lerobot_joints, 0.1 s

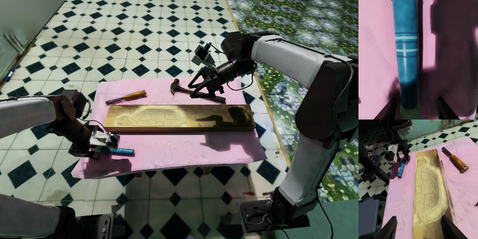R joints 12 116 99 -66 -59 -62, 369 -71 184, -12 86 -50, 96 -4 -28, 60. L joints 0 93 51 -51 10 100, 245 270 19, -5 -17 -98, -98 17 2, 53. Camera -8 21 583, 55 -8 -83, -8 -100 4
{"right_j1.pos": 12.2, "right_j2.pos": 115.7, "right_j3.pos": 99.2, "right_j4.pos": -65.8, "right_j5.pos": -59.3, "right_j6.pos": -62.2, "right_grip.pos": 63, "left_j1.pos": -0.3, "left_j2.pos": 93.0, "left_j3.pos": 51.0, "left_j4.pos": -50.6, "left_j5.pos": 9.8, "left_j6.pos": 99.6, "left_grip.pos": 56}

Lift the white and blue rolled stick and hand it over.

{"right_j1.pos": 12.7, "right_j2.pos": 116.7, "right_j3.pos": 97.8, "right_j4.pos": -65.9, "right_j5.pos": -55.9, "right_j6.pos": -62.1, "right_grip.pos": 64, "left_j1.pos": -0.4, "left_j2.pos": 94.8, "left_j3.pos": 50.6, "left_j4.pos": -48.0, "left_j5.pos": 9.9, "left_j6.pos": 98.7, "left_grip.pos": 57}
